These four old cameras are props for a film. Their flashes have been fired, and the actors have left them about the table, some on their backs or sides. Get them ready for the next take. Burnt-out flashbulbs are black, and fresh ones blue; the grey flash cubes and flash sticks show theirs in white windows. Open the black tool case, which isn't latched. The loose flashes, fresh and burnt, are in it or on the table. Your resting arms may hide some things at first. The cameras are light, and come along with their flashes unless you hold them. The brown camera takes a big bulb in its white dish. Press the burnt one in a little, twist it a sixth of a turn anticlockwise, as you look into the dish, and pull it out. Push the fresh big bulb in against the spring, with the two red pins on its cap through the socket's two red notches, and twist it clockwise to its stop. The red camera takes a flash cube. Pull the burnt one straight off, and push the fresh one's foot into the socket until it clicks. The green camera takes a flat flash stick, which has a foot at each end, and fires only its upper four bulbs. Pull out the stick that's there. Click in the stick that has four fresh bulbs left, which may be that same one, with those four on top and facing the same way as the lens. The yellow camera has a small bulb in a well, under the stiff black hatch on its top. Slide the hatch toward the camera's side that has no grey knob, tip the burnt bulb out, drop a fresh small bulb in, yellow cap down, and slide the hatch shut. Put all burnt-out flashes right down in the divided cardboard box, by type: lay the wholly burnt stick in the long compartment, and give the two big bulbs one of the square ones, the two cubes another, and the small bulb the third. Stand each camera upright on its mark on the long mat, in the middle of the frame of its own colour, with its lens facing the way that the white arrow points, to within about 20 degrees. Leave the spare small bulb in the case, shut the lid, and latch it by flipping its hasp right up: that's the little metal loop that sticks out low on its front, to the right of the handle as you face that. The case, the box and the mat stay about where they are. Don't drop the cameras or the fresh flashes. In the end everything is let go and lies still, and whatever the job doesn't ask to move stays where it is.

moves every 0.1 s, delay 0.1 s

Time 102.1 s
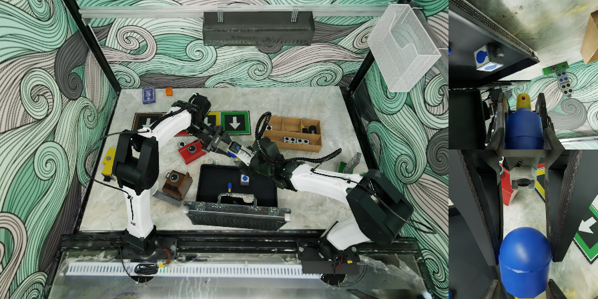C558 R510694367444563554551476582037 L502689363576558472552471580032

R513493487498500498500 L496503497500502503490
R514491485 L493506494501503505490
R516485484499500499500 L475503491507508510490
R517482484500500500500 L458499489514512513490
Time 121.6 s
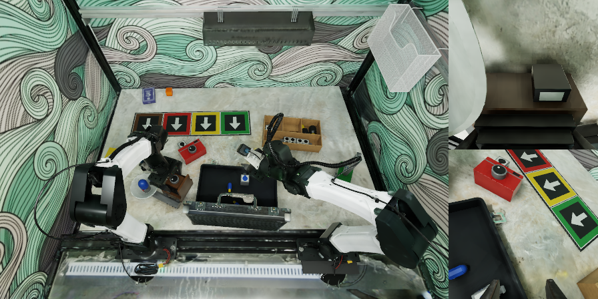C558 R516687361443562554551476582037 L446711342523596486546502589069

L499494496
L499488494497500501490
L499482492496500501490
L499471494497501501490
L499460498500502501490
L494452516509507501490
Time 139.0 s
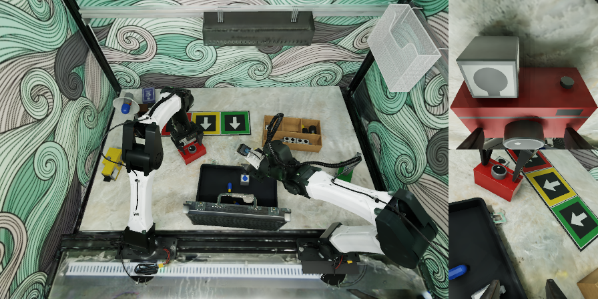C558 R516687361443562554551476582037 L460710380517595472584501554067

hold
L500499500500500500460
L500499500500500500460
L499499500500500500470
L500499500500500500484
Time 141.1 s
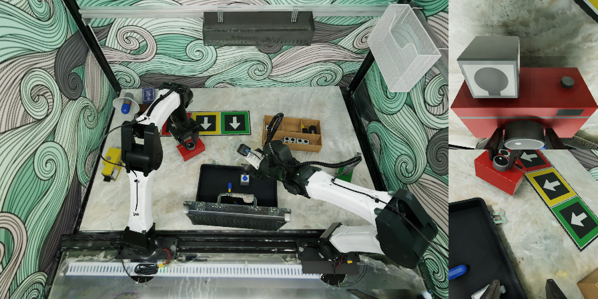C558 R516687361443562554551476582037 L459704382514596477585500553034

L494469523543518509490
L493475524545518511490
L492478527547516512490
L491477532549513512490
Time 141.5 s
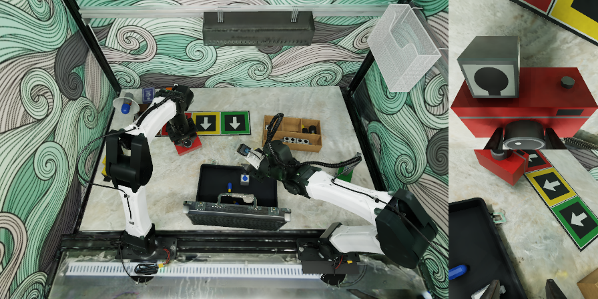C558 R516687361443562554551476582037 L456700381504600504593495537034

L492472533551510511490
L492467534552507510490
L494463533552504509490
L495460532552502508490
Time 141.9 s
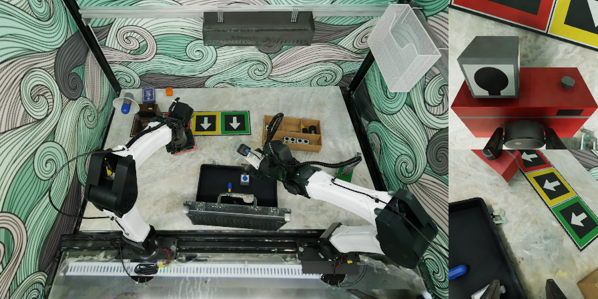C558 R516687361443562554551476582037 L452702379495593536597496524034

L497459533551501506490
L498458532550500505490
L500457533548499504490
L502456532547499503490
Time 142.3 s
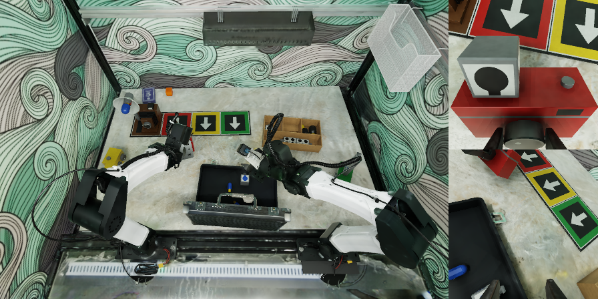C558 R516687361443562554551476582037 L449704379489578562598498519034

L503455532545498502490
L503454530544498501490
L504456527541498501490
L504462523538498501490
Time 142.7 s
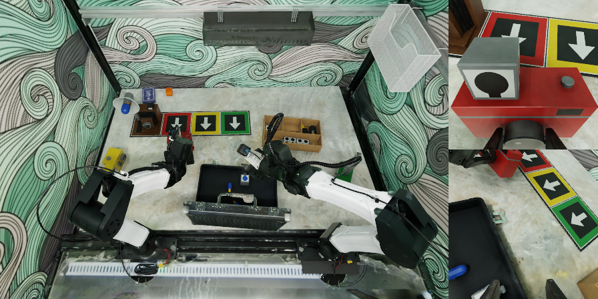C558 R516687361443562554551476582037 L449705380487562578599500516034

L504470518533498501490
L503474514530498501490
L502480513524498500490
L501486512519498499490
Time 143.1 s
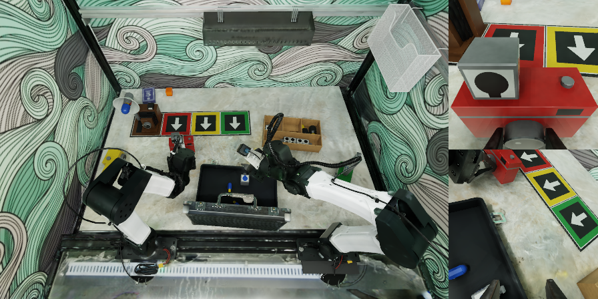C558 R516687361443562554551476582037 L450710381485548586599505514034

L501478513518497497490
L500477510515498497490
L500476507512498497490
L500476506511499497490
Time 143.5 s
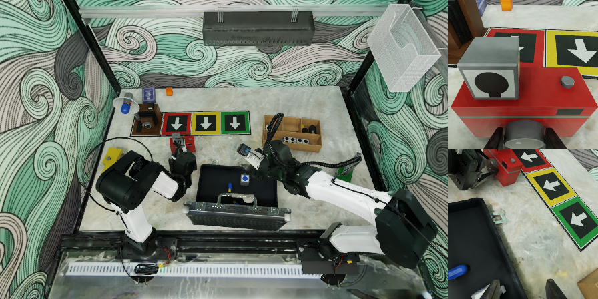C558 R516687361443562554551476582037 L450712382484542589599505515034

L500476507511499497490
L500476507511499497490
L500476507511498497490
L501476508511498497490
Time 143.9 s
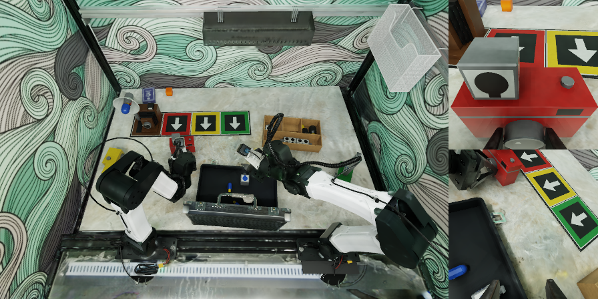C558 R516687361443562554551476582037 L450712382484541590599506515034

L502477508510499496490
L503481506509499496490
L503485505507500496490
L502490503504500497490
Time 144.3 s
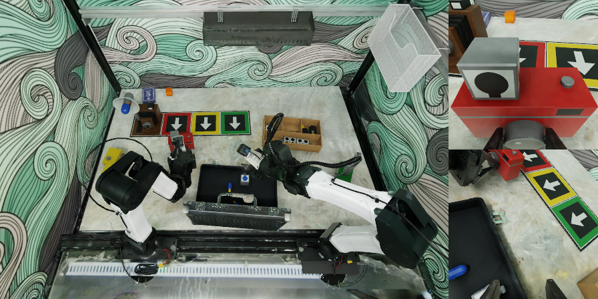C558 R516687361443562554551476582037 L449708383483536592598504517034

L502495501
hold
L501502500
L501503499
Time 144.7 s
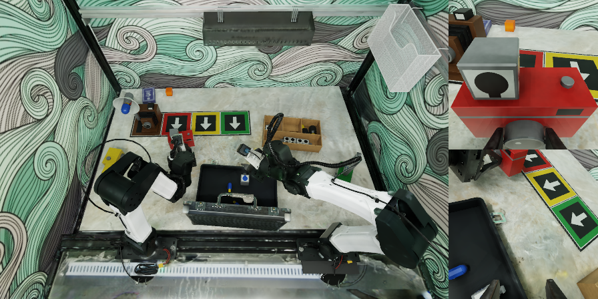C558 R516687361443562554551476582037 L450706384483533593599502517034

L501503500
L501503500
L501503500
L501503500
L501503500
L501503500
L501503500
L501502500
hold
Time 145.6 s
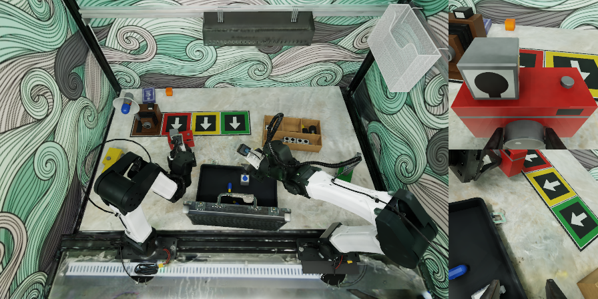C558 R516687361443562554551476582037 L450706384483533593598502517034

hold
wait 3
L501500501502500500490
L501499502504500499490
L501503502504500499490
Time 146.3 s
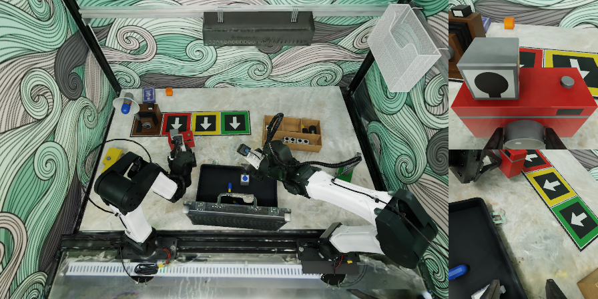C558 R516687361443562554551476582037 L450707384484534593599502517034

L500505501504499500490
L500508500503499500490
L499510499
L497510498
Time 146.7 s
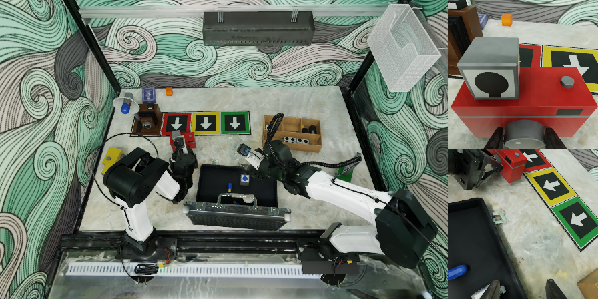C558 R516687361443562554551476582037 L451710384485533593599501516034

L496508498502499501490
L496505498
L496502498
L496502498
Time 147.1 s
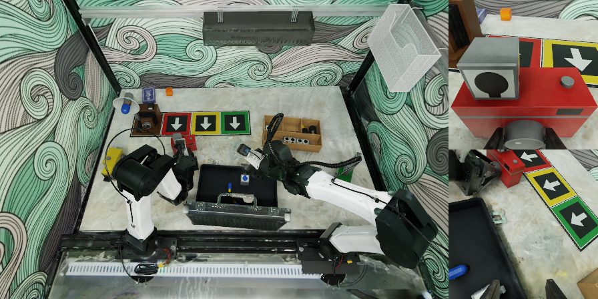C558 R516687361443562554551476582037 L451714384485533593599501516034

L495503497
L495503497
L495503496
L495503496499499503490
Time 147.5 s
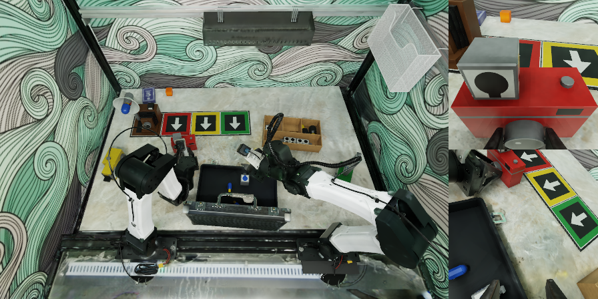C558 R516687361443562554551476582037 L451714384485532594599500516034

L495503496499499503490
L495503496499499503490
L495503496
L495503497
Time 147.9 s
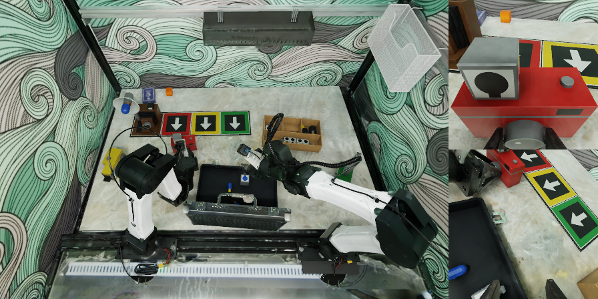C558 R516687361443562554551476582037 L451714384485532594599501516034

L496502498
L497502499
L498502499
L499502499
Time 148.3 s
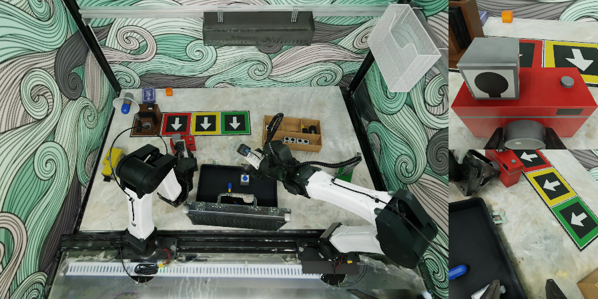C558 R516687361443562554551476582037 L451714383484531594599502516034

L499502500
L499502500
L499502500
L500502499
L500502499
L500502499
hold
hold
hold
L500502500
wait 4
R500500500500500500519 L500502500499500500524
R499500500500500500519 L500502500499500500524
R499500500500500500510 L500501500499500500518
hold
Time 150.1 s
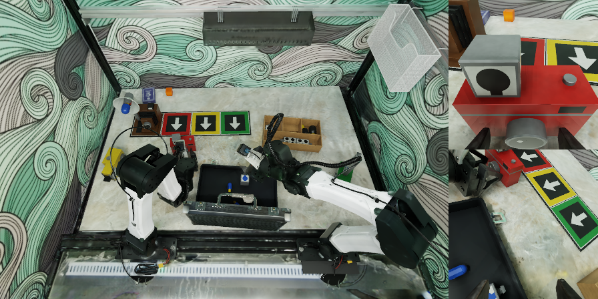C558 R516687361443562554551476582055 L450715383483532593598503517057

L502499501
L502498501
L501497501
L501497501
